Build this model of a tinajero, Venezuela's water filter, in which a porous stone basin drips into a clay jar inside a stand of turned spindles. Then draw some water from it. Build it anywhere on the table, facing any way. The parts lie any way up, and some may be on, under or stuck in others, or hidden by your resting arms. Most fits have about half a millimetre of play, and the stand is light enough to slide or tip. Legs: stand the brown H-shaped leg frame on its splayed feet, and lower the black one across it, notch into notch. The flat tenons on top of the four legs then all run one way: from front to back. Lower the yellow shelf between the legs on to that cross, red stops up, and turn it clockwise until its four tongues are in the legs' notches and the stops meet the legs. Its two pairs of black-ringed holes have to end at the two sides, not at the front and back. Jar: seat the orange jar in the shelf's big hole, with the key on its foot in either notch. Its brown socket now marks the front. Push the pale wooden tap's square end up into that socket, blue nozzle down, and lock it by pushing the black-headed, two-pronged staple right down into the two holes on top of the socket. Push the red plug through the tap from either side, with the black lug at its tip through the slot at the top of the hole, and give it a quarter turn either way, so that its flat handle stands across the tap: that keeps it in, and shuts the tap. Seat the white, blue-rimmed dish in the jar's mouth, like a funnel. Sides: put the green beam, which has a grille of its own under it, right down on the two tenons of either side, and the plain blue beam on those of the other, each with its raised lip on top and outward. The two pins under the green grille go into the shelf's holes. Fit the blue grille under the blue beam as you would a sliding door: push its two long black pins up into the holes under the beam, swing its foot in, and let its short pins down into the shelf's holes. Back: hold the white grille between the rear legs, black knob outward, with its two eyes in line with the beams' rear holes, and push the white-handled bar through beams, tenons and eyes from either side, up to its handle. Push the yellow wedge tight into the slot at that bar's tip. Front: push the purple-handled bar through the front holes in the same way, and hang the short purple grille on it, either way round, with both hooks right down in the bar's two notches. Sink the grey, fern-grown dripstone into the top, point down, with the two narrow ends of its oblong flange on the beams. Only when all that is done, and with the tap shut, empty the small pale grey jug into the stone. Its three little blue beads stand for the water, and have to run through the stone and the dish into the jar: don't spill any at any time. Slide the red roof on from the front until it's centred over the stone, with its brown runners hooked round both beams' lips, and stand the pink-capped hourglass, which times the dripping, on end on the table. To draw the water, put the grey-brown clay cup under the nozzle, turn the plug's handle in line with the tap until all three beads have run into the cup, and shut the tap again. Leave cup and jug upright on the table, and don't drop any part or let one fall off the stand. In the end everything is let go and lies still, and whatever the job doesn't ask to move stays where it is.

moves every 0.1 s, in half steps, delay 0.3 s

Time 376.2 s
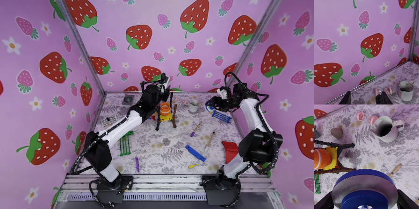C550 R586661389449572547582557502078 L516625398545504589588514455037

R443406530513516529490 L509460467520498453500
R433400530512516534490 L511468461520500450500
R430400531509518539490 L508474459520500445500
R440408528511514533490 L505484466516500455500
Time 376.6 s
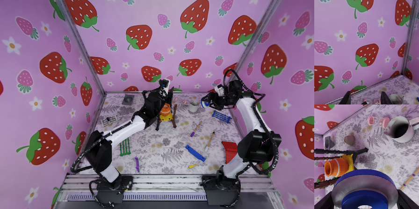C550 R576656392443566548573568492077 L521625393546492588589501454037

R431402526510512534490 L504500464514502453500
R427400528507514538490 L502510460515502449500
R437408525509512532490 L499512464513502455500
R428408524507512535490 L504522468512502457500
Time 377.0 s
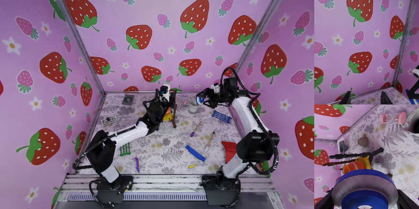C550 R568651394437560550561577483077 L524625388545478587587488452037

R424410526503512540490 L497522473512502457500
R435414524507510535490 L493516475513502462500
R428412524506508536490 L497516490510500470500
R431416526503510537490 L495504504509498477500
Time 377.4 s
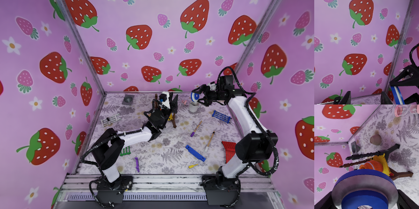C550 R558645396432554550548584475077 L526632384541468585583475450037

R432418525503508532490 L497498508507498480500
R435426524505506531490 L496492505506498485500
R445432524505506526490 L494482501505498486500
R452436522507506525490 L493476500507498488500
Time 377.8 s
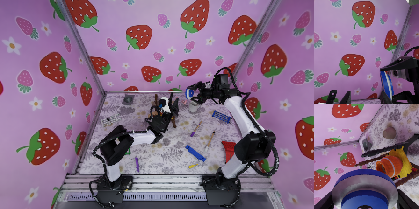C550 R548640397427546550534588468077 L527638384539463584581470449037

R457438521509504522490 L493478500506498489500
R467440518513504517490 L496480499504500491500
R471442519514504515490 L496484499504500491500
R473444517515502513490 L497488500503500492500
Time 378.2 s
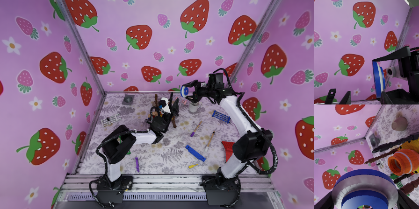C550 R541637398424542549525589462077 L527637384539462584580469449037

R470446517514502511490 L497494500
R467446518514502511490
R467446518516502512490
R475448517517502510490
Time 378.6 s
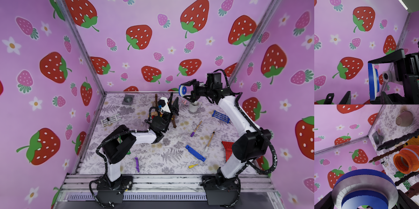C550 R539636399422540548521589459077 L527635384537459583579467448037

R483450517518504509490
R488452516518504506490
R488454516518504506490
R489456514516502505490
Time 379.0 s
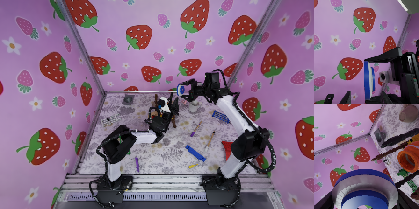C550 R536635399421539548518589458077 L527635384537458583579466448037

R488456513516502505490
R491458513518502503490
R493468510515502503490
R498480509509502502490
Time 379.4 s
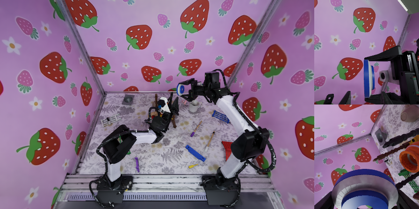C550 R536634400421537549517590459077 L527635384537458583579466448037

R499490504
R502494501
hold
R500504497
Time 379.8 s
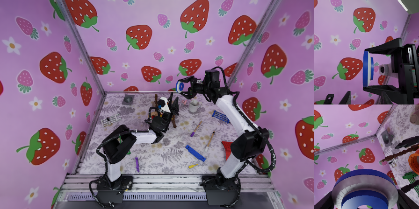C550 R535630401421533552516592465077 L527635384537458583579466448037

R500504497
R501504498
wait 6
L502498507
L505494514
L509490519
L508484523503502500500
L508482523
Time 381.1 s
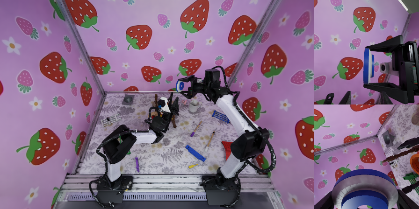C550 R535629401421533552516592465077 L527636384537459583579466448037

L508484523
L512484521
L512482521
L510484520
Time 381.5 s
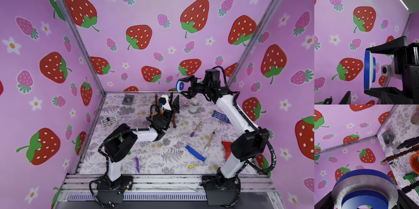C550 R535630401421533552516592465077 L528634388537459583579466449037

L509486519
L508488516
L508490516
L508488516
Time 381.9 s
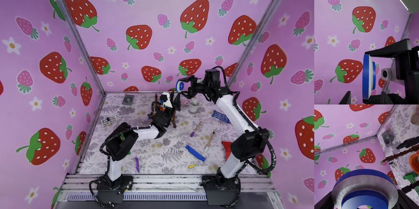C550 R535630401421533552516592465077 L530632391537459583579466448037

L505488516
L502488511
L501490506
L500492503
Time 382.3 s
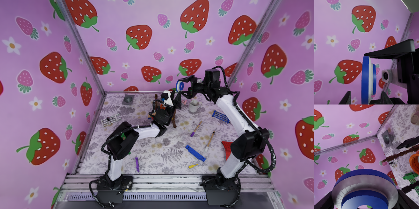C550 R535630401421533552516592465077 L531631393537459583579466448037

L500490503
L500490503
L499490502
L499492502
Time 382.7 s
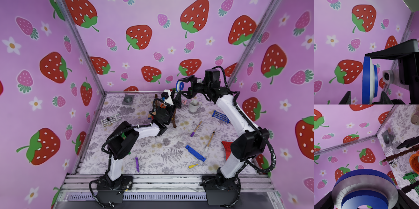C550 R535630401421533551516592465077 L531631393538460583579467448037

L499496502
hold
hold
hold
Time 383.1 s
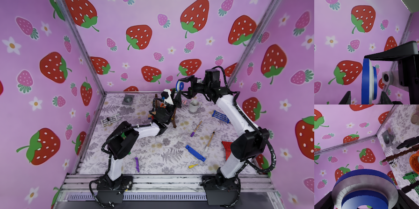C550 R535630401421533551516592465077 L531630394538459583578467448037

hold
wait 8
L500500500500502500462
L500498500500502500462
L500498500500500500484
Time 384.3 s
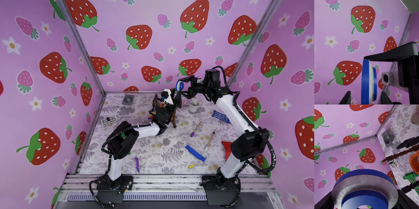C550 R535630401421533551516592465078 L531630394538459583578467447037

L500500500500500500489
L498500499500500500488
L498500499500500500489
hold
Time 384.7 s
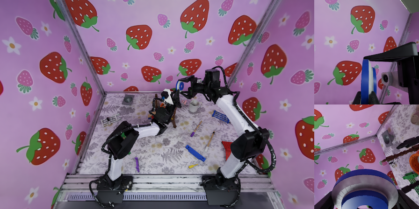C550 R535630401421533551516592465078 L531630394538458583578467447012

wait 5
R500500500500500500517
R500500500500500500517
R500500500500500500516
hold
hold
hold
